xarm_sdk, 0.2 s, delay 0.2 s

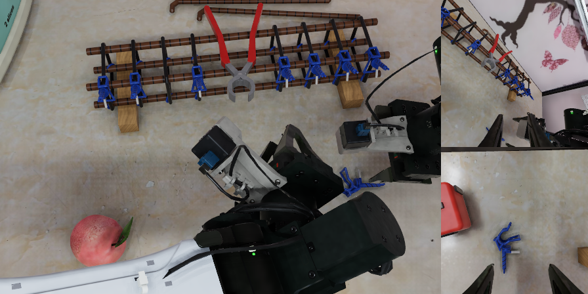R 322 -223 71, 11 42 -90, 98 8 16, 64. L 272 -73 210, 94 -4 -33, 24 -61 76, 29. Camera 4 -2 710, 47 0 -88, -1 -100 -1
right.set_servo_cartesian([322.3, -223.3, 70.9, 169.8, -24.0, 98.9])
right.set_gripper_position(579)
left.set_servo_cartesian([271.8, -73.0, 210.0, 113.3, -34.5, 73.8])
left.set_gripper_position(264)

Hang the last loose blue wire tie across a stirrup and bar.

right.set_servo_cartesian([306.6, -221.7, 65.2, 172.4, -25.4, 102.2])
right.set_gripper_position(581)
left.set_servo_cartesian([271.8, -72.9, 210.2, 113.4, -34.4, 73.7])
left.set_gripper_position(266)
